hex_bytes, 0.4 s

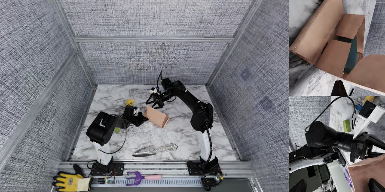R 38 681 477, -84 44 -31, 42 90 14, 85. L 19 842 456, 83 49 29, 45 -87 18, 0. Camera 881, 0 77 64, 100 0 0

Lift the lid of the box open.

80E8137F4800800800167800800800800800800FFF
